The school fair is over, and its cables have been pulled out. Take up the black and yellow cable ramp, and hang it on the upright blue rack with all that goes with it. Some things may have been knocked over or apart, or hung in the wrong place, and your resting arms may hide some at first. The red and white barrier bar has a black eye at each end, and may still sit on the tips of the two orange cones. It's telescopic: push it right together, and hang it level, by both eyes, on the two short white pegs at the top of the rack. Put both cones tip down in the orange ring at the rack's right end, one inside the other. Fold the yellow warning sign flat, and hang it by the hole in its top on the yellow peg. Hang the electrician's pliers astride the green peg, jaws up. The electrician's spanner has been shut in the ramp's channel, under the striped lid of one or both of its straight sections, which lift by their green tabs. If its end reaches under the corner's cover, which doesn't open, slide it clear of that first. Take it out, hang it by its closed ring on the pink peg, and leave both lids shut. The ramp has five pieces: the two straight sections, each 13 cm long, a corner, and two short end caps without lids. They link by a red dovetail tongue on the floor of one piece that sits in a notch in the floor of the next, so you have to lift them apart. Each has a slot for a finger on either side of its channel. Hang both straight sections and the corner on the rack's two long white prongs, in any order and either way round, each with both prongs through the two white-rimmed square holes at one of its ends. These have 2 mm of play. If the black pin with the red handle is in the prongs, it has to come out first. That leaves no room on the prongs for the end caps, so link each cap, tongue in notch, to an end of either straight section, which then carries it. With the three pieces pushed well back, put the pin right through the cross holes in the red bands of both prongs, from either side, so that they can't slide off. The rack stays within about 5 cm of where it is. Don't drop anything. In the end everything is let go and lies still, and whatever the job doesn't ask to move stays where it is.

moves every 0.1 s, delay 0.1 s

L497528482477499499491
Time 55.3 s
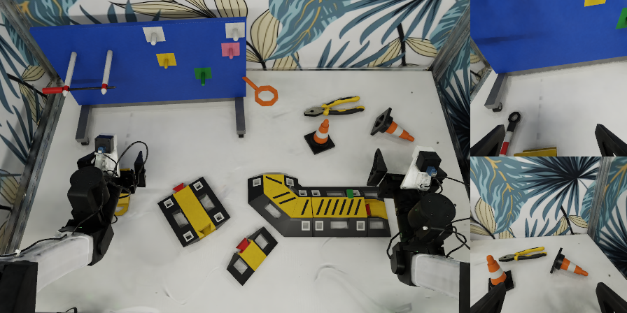C561 R585675347507508599600503492092 L427683354499533594599512497091

L495555464455497498491
L494543468454497497486
L493524478461496496491
L492512484468496496488
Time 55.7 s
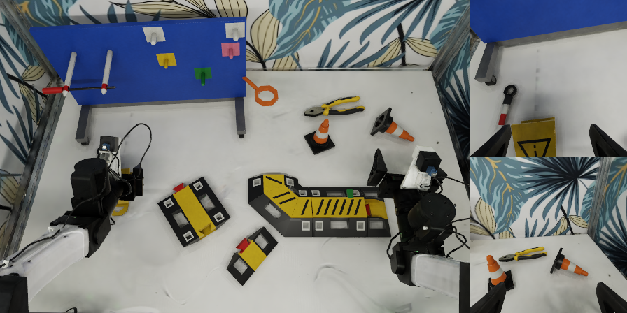C561 R585675347507508599600503492092 L426692349498563578599510495075

L492507487473496496493
L494510486474496496491
L495515483474496496494
L495515483474496496491
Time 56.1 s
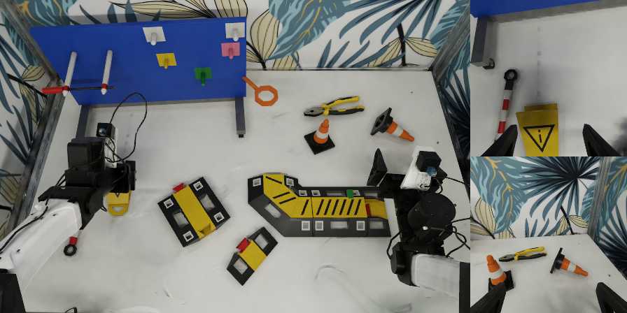C561 R585675347507508599600503492092 L424692349497578562600507496063

L495512483476496496494
L494510485476496497491
L495509484476497497494
L495509484476497497492
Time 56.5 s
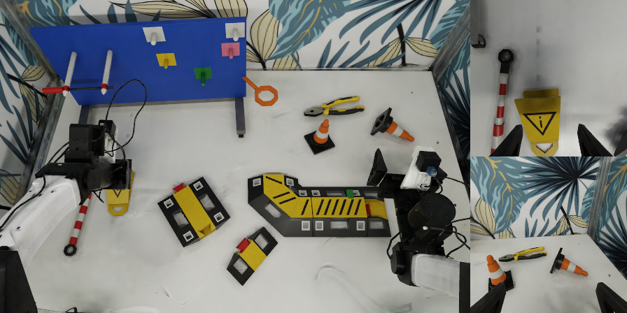C561 R585675347507508599600503492092 L423695347497590544600505497052

L495509483476496497494
L495509478474496497491
L495509475472496497493
L494508478472496497490
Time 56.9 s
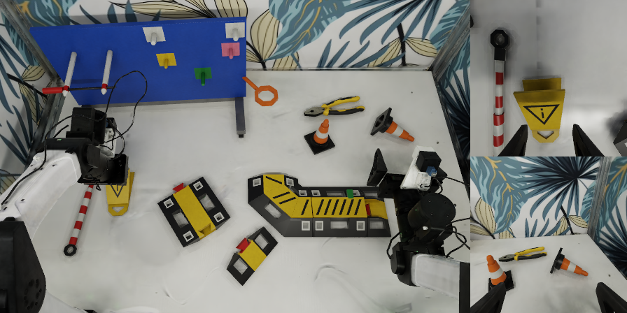C561 R585675347507508599600503492092 L422697345498597525600503498042

L494507482473495497493
L494506493479495497491
L494505501484496497494
L495503498489497498500
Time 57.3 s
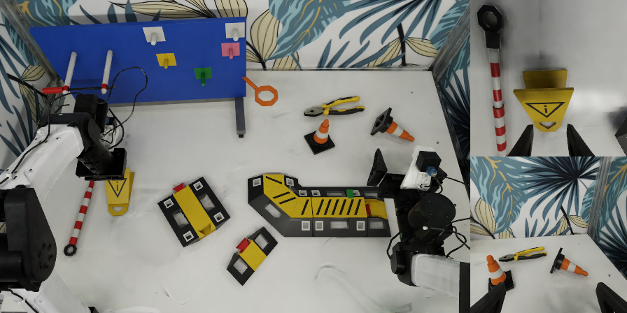C561 R585675347507508599600503492092 L420699346499600507600501501030

L497501494492497499500
L498500489494498499500
L499500491495498499500
L499500493495498499500
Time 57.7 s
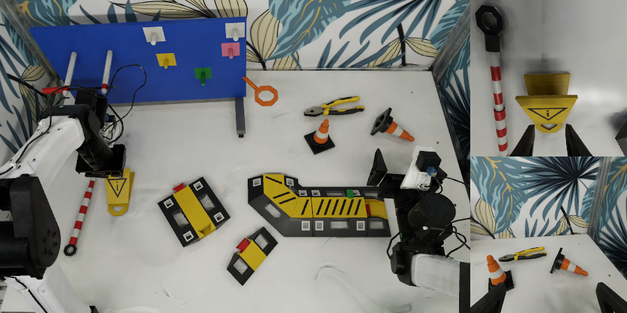C561 R585675347507508599600503492092 L420700347499600504600501502030

L498499493496498499500
L498500495496498499500
L499501496
L500501498
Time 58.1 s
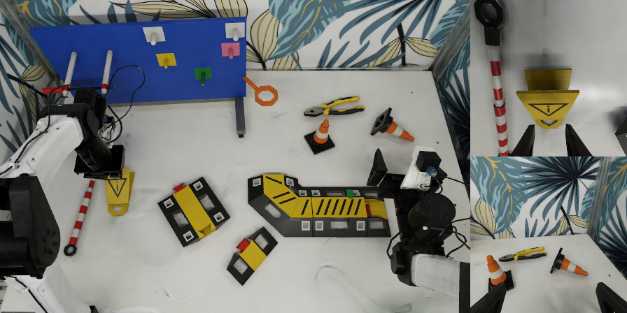C561 R585675347507508599600503492092 L419699345500600501600500503030

hold
hold
hold
hold
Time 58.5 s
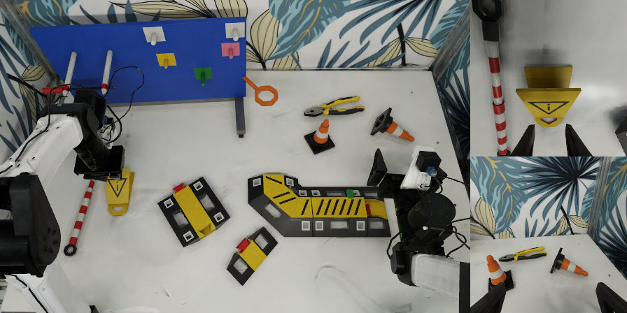C561 R585675347507508599600503492092 L419699345500600500600500504030

L499511504503500500500
L499520506504500500500
L499523505504500500500
L499523503
L499521502
L499515501
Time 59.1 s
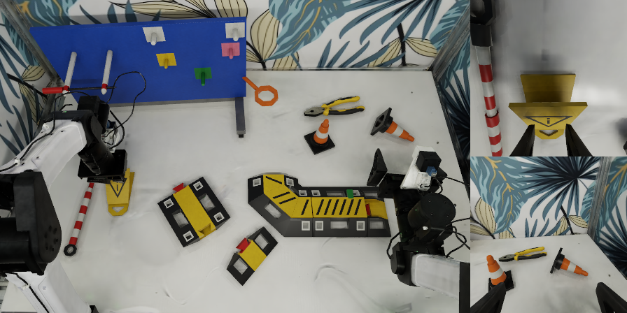C561 R585675347507508599600503492092 L420705345500600502600500504030

L499515501
L499514501
L499515500
L499515498499500500500
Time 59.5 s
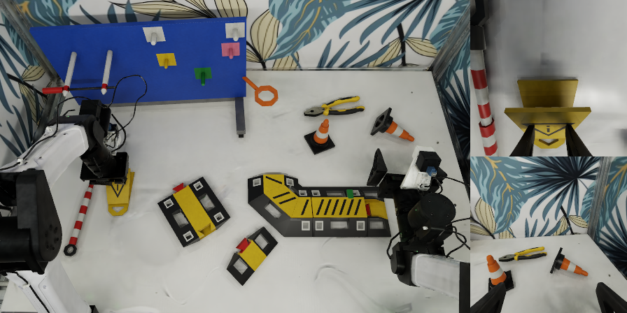C561 R585675347507508599600503492092 L420708346500600503600500504030

L499515496
L499515494498500500500
L499514492497500500500
L499512493
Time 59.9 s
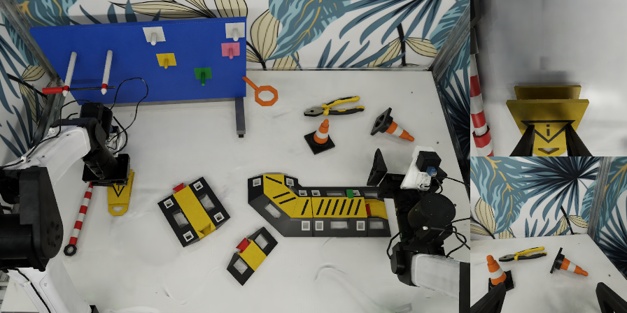C561 R585675347507508599600503492092 L420711346500600502600500504030

L499510494
L499508494
L499507494
L499506494
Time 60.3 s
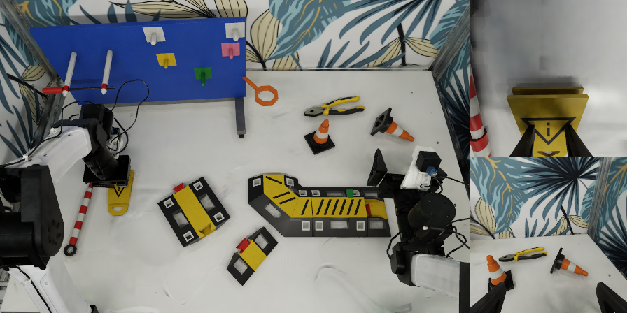C561 R585675347507508599600503492092 L420711345500600502600500504030

L499506495
L499505495
L500503497
L500502498
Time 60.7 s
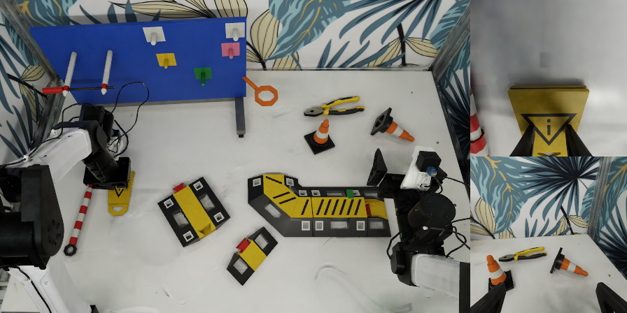C561 R585675347507508599600503492092 L419713344500600501600500504030

L500502499
hold
L500501499
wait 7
L500497499
L500494499
L500494499500500500540
L500494499500500500540
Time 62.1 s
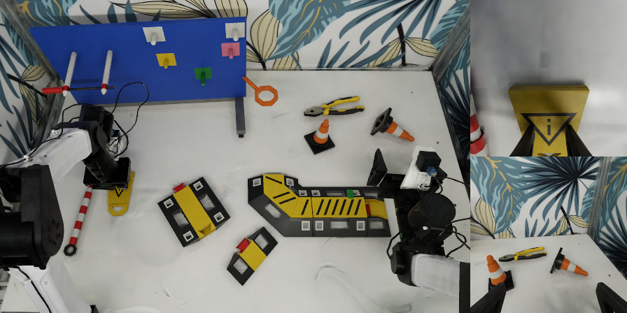C561 R585675347507508599600503492092 L420713344502600501600498504048

L498494499500500501532
L498494500500500501510
L498493502501500501506
L498493503
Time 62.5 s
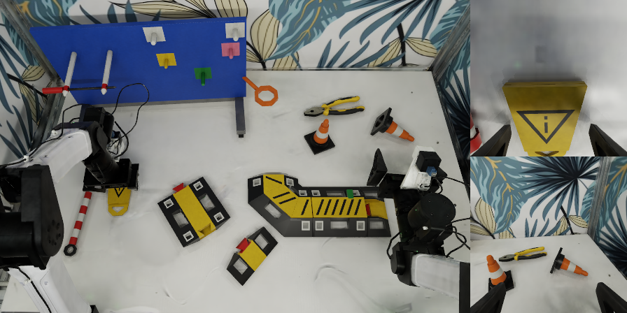C561 R585675347507508599600503492092 L420713343502600499600498504079

L498493504
L498494505
L498496508504500501500
L499499510505500501500
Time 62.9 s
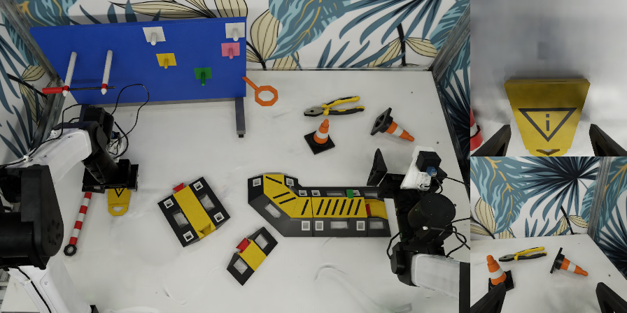C561 R585675347507508599600503492092 L420713343501600499600499504079

L500501511505500501500
L500504508504500500500
L501506504502500500500
L501508500500500500500
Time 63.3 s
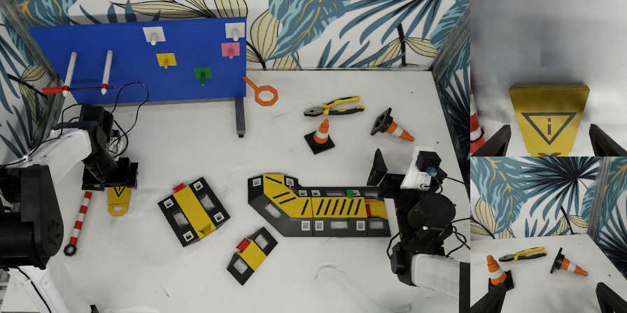C561 R585675347507508599600503492092 L419713345500600501600500504079

L501508498
L501508498
L501508498
L501508498
L501508498
L501508498
L501507498
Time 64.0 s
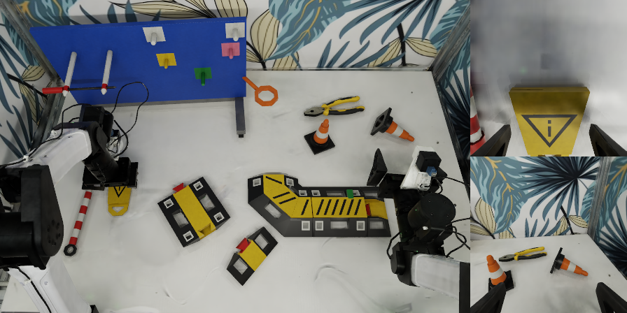C561 R585675347507508599600503492092 L419713344500600501600500504079

L501505499
L501502500
hold
hold
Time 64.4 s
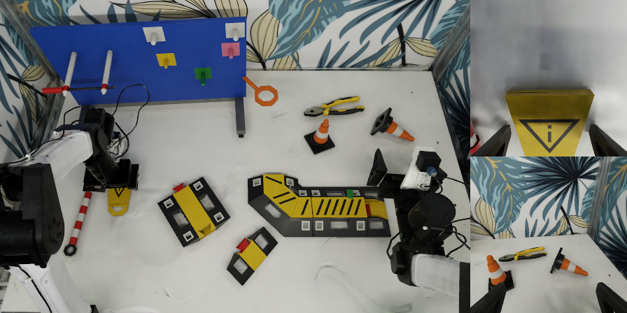C561 R585675347507508599600503492092 L419715344500600501600500504079

hold
L501500499500500500492
L501500499500500500492
L501500499500500500484
L501499500500500500484
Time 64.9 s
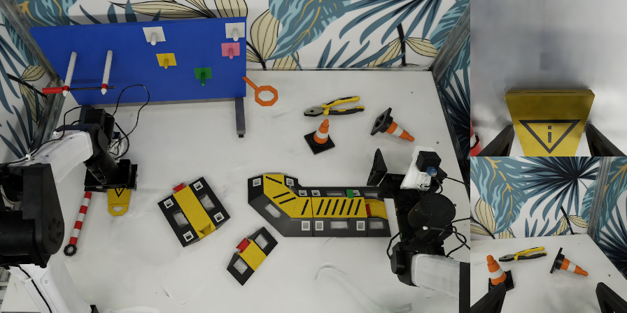C561 R585675347507508599600503492092 L419715344500600501600500504067

L501499500500500499484
L501499500500500499487
L501499500500500499492
L501500500500500499492
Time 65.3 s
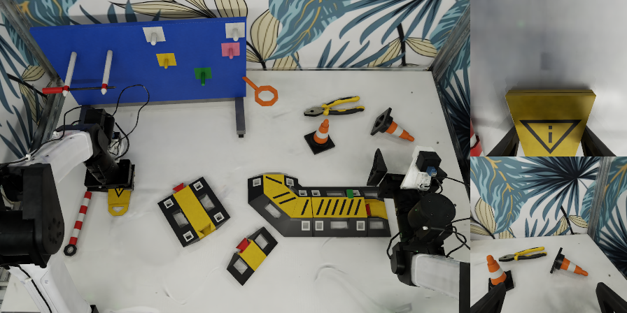C561 R585675347507508599600503492092 L419715344500600501600500504059

L501499500500500499492
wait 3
L500494500500491500490
L500487500500482500490
L502488501500465499490
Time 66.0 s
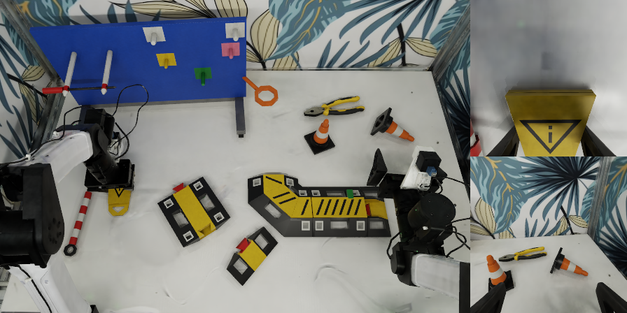C561 R585675347507508599600503492092 L419715344500600500600500510059

L504488503500452499490
L505489506501442499490
L505490508502436499490
L506491508502433499490
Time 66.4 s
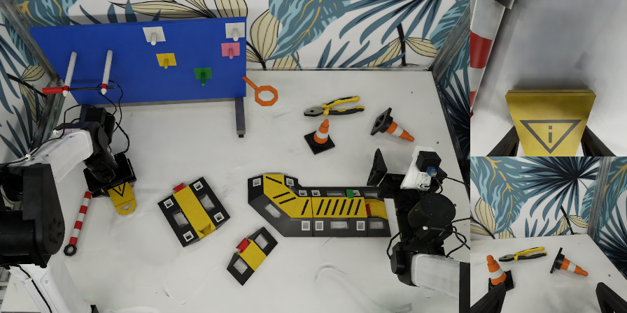C561 R585675347507508599600503492092 L420714344500600499583500555059

L505493507501431499490
L505493507501431499490
L505494507501431499490
L505496505500440499490
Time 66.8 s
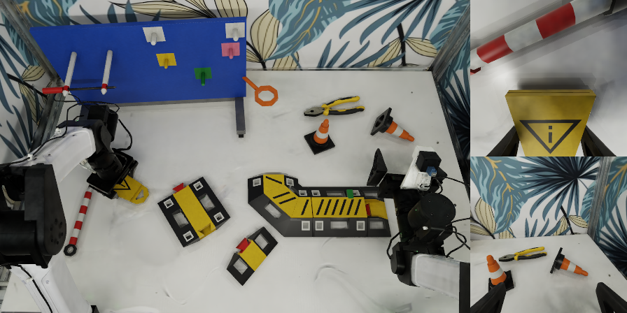C561 R585675347507508599600503492092 L421712345501600500533499595059

L505496504500448499490
L503498507501465499490
L502500508502478500490
L501505505500488500490
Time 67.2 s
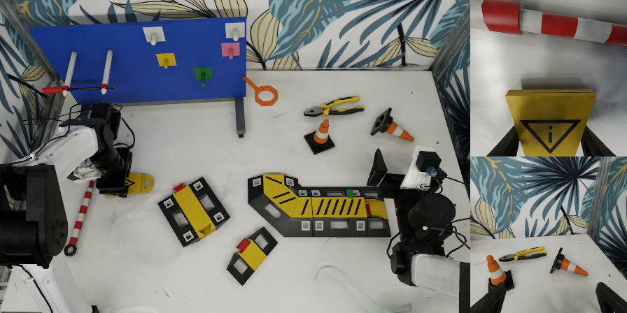C561 R585675347507508599600503492092 L422712345501600501493499600059

L501510502499494500490
L500508501499497501490
L500505501
L500502500
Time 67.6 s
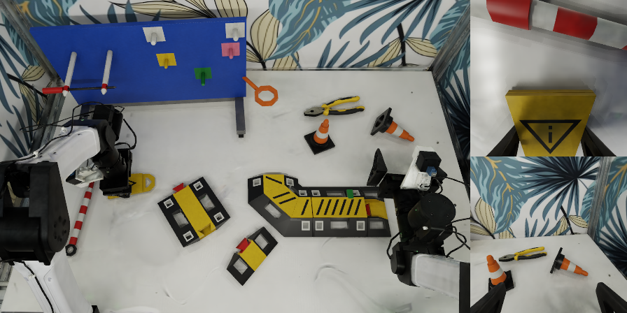C561 R585675347507508599600503492092 L423714346501600500488500599059

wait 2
L499502499
L499502499
L499502499
L499502499
L499501499
L498501499
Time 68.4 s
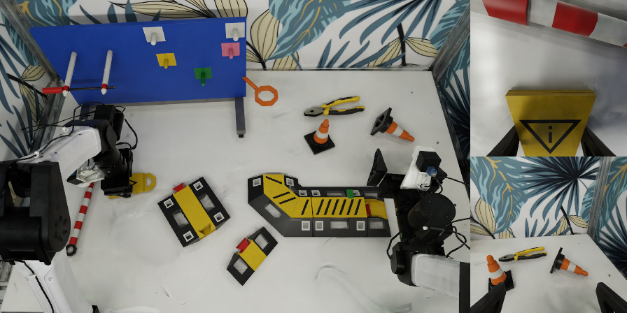C561 R585675347507508599600503492092 L423714346501600501487500599059

hold
hold
hold
hold
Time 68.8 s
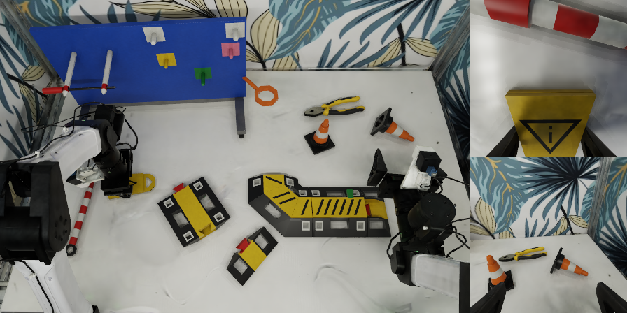C561 R585675347507508599600503492092 L423715346500600500487500599059

L500500500500500500521
L500500500500500499521
L500500500500500499515
hold
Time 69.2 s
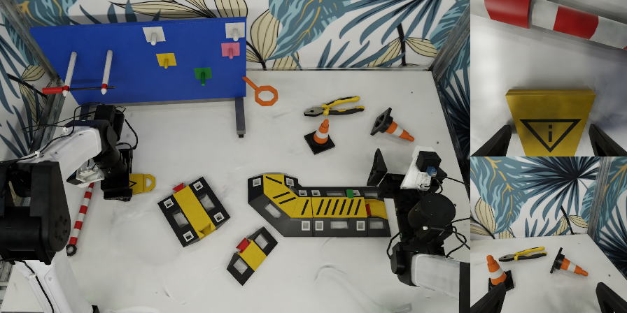C561 R585675347507508599600503492092 L423715346500600500487500599079

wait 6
L502488497499512500500
L503477495498524501500
L504475493498536501500
L505473496500543501500
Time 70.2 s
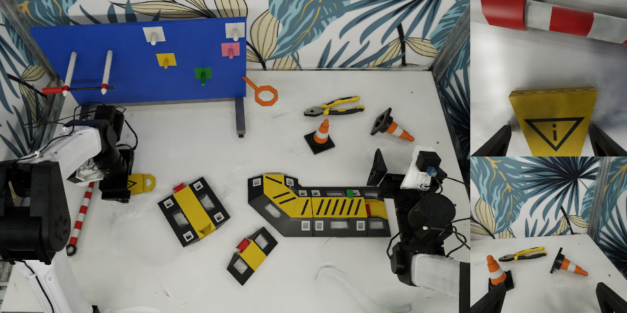C561 R585675347507508599600503492092 L423713344500600497503503600079

L506475496501548501500
L506475497502550501500
L505475498502551501500
L504475498503551501500
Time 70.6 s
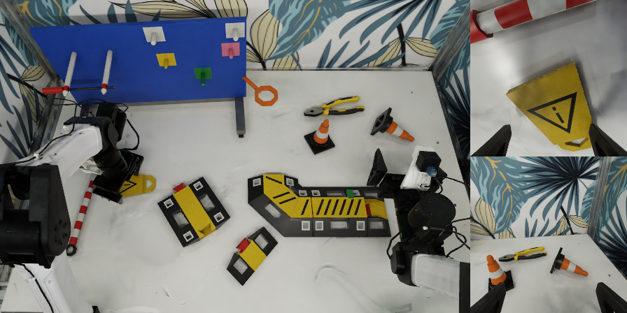C561 R585675347507508599600503492092 L425711342500600495546504588079

L504475498503552502500
L504475499503552502500
L504477499503552502500
L503479499503552502500
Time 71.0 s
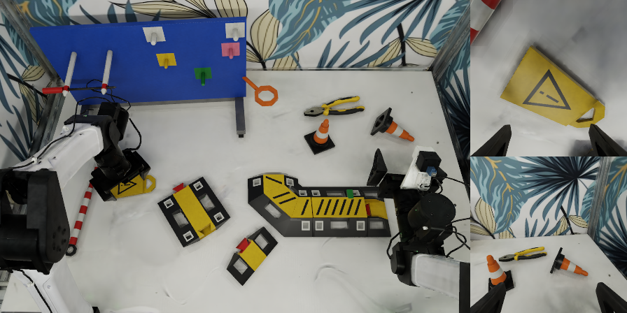C561 R585675347507508599600503492092 L427707341500600496583503556079

L502481502503552502500
L502482504503553503500
L502484506503553503500
L501485510503553502500
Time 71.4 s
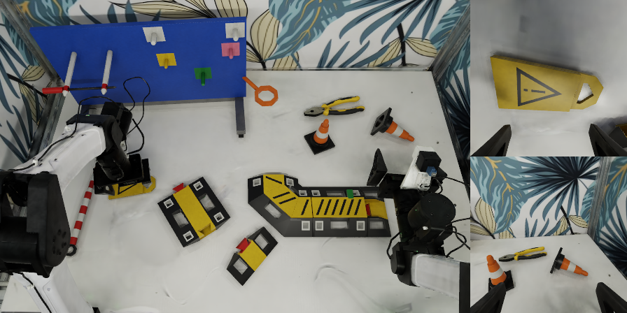C561 R585675347507508599600503492092 L429706340499600495599502511079

L501486512503552502500
L501488513503552502500
L501492511501552502500
L502494511500552502500
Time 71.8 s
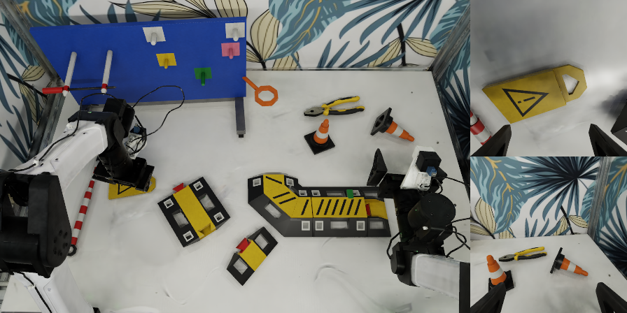C561 R585675347507508599600503492092 L430704342498600497593501463079

L503496511500552502500
L503497510500552502500
L503497510500553502500
L503496511500553502500
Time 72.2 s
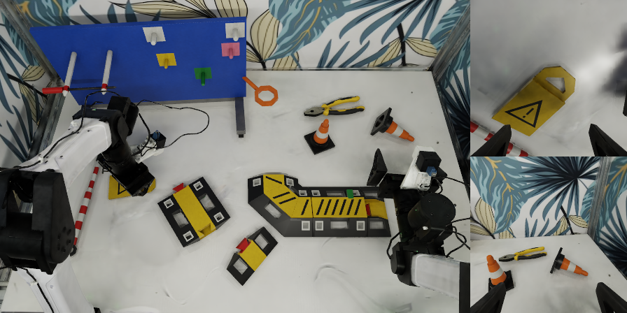C561 R585675347507508599600503492092 L431705343496600497564500423079

L503496512500550502500
L504496512500547502500
L505496511501536501496
L504496510501525501500
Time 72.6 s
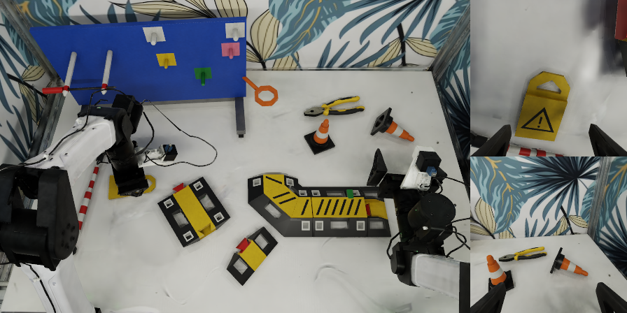C561 R585675347507508599600503492092 L432706345494600498525499403078

L503495508502515500500
L502495508502508500500
L502495507502505500500
L502495507502503500500
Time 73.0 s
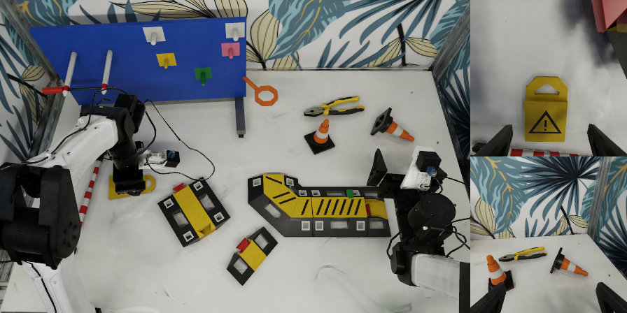C561 R585675347507508599600503492092 L432706345494600498514499401076

L502495507502502500500
L501496505
L501498502
hold
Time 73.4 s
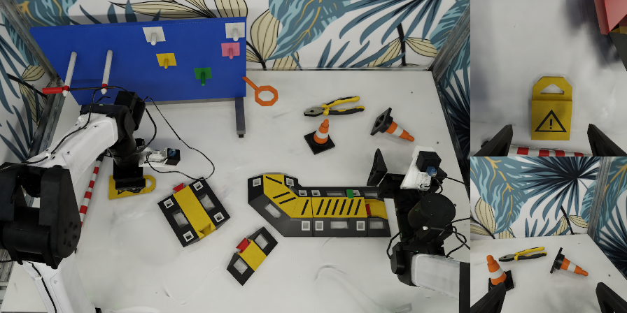C561 R585675347507508599600503492092 L433705347494600500512500401076

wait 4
L500508503502501499500
L500514505504502499500
L500517506504502499500
L499519503503502499500
L499517502
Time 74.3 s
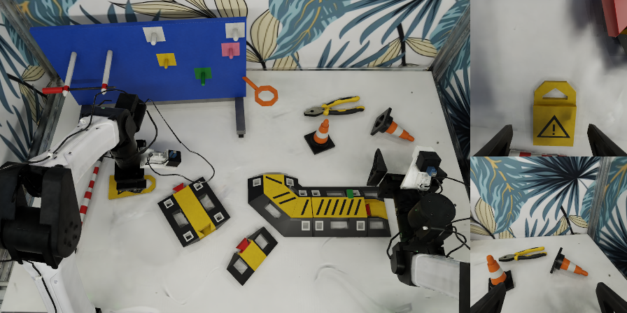C561 R585675347507508599600503492092 L433708348494600502510503401076

L499515501
L499514499500500499500
L499513497
L498513495498500500500
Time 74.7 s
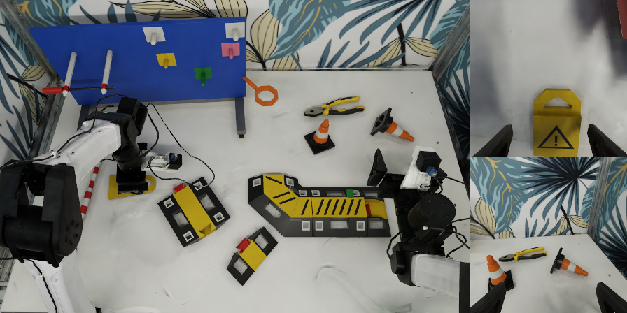C561 R585675347507508599600503492092 L433711348495600503509503401076

L498513493497500500500
L498511494
L498508495
L498506496
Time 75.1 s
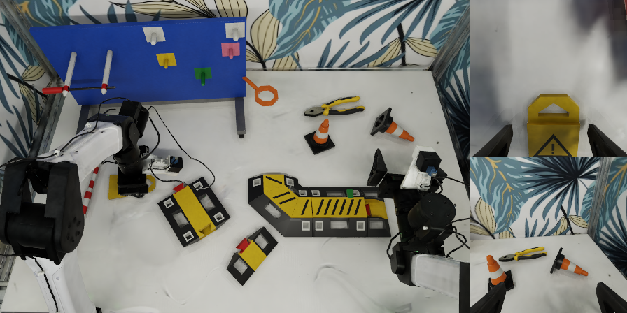C561 R585675347507508599600503492092 L433713347494600500509501400076

L498505497
L498505497
L498505497
L498504497
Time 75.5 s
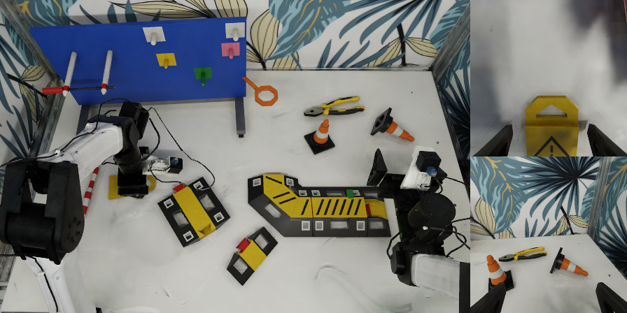C561 R585675347507508599600503492092 L433714346494600500509501400076

L499502499
hold
hold
hold
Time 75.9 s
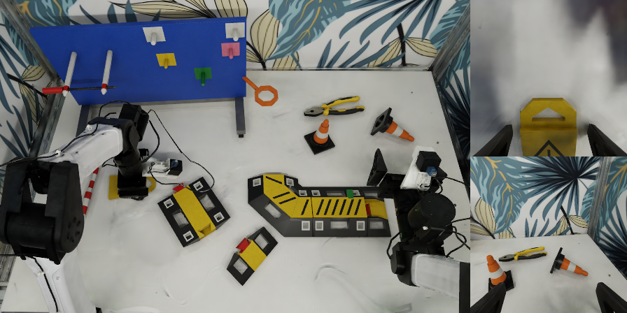C561 R585675347507508599600503492092 L432715346494600500509501400076

hold
L500499500500499499465
L500499500500499499465
L501499500500500499482
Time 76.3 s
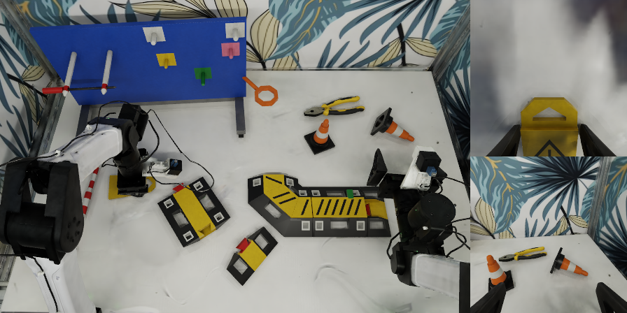C561 R585675347507508599600503492092 L432715346494600500510501400054

L501499500500500499488
L502499500500500499488
L502499500500500500488
L502499500
L502499500
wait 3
L499490490495500500490
L497482480491500501490
L498465500501494502490
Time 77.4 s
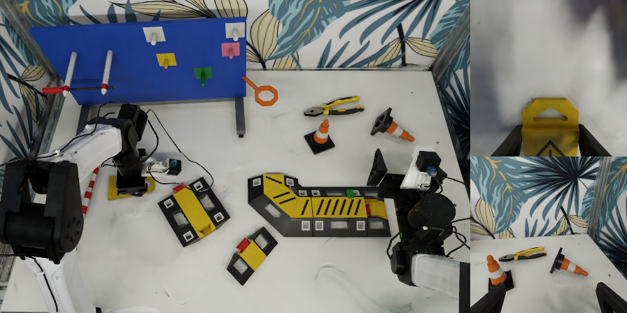C561 R585675347507508599600503492092 L432714344494600496510497401054

L500449526514488502490
L506436545532480501490
L510431552543475500490
L515437544546472497490
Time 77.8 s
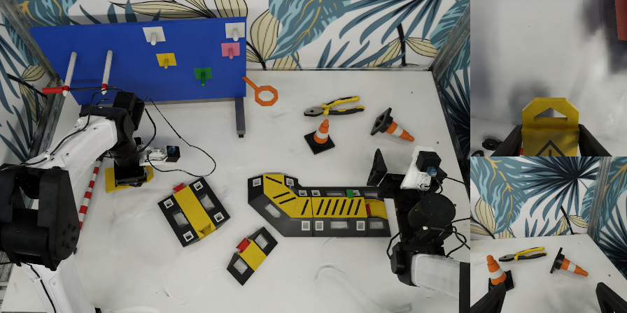C561 R585675347507508599600503492092 L434700352494599514523515404054

L516445539546470494490
L514452536546469489490
L513450538547468485490
L513445539549469480490
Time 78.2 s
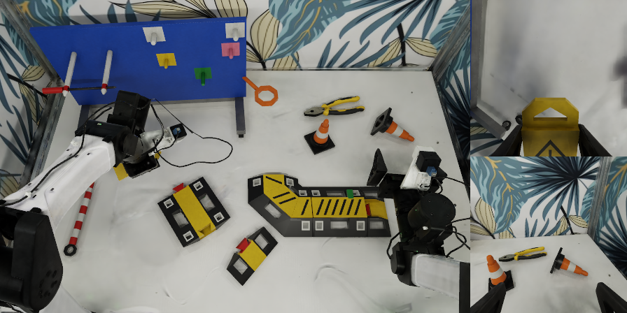C561 R585675347507508599600503492092 L441690357494588547547544423054

L513438541551470476490
L513435538551472471490
L512432536551473468490
L512430533550475465490
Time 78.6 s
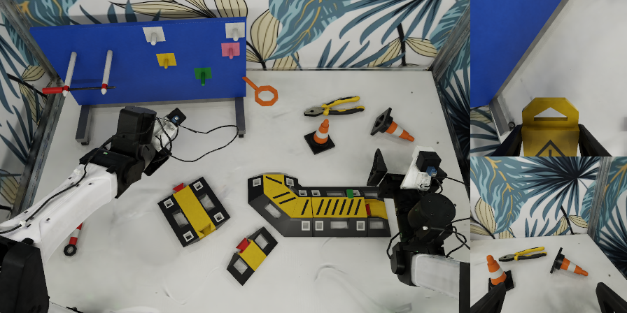C561 R585675347507508599600503492092 L446681363496567574572553456054

L511428530550477462490
L510428527549480459490
L507427523549481457490
L508434520545485458490
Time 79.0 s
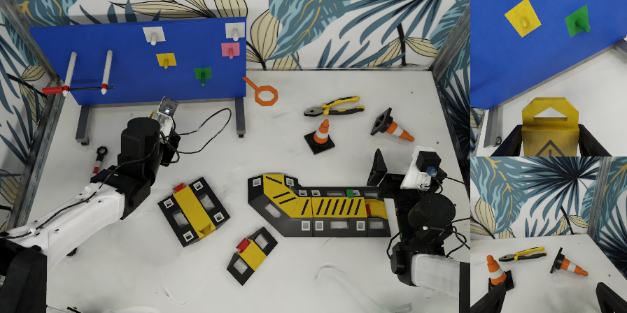C561 R585675347507508599600503492092 L451671369499538592592536486054

L509445517540488459490
L507467519529492468490
L504481522521494477490
L499487528516495485490
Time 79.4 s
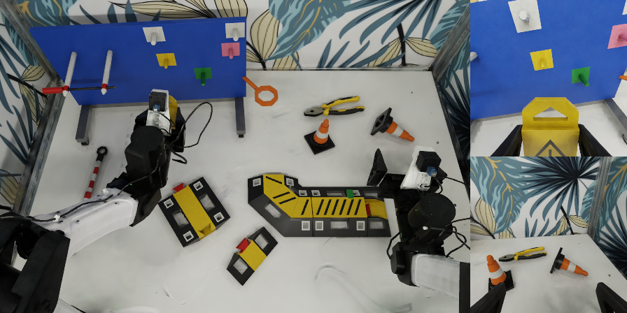C561 R585675347507508599600503492092 L456667374501518598599510497054

L498487534513496490490
L495481540513496492490
L492479542512496493490
L491481541512496494490
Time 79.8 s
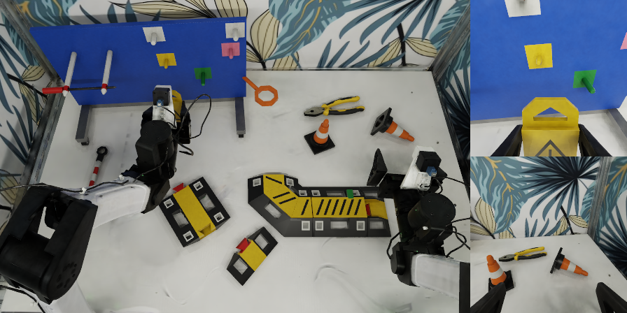C561 R585675347507508599600503492092 L456671384499516599600506500054

L491484539511496495490
L492483527510496496490
L494480516510497496490
L495477507510497496490
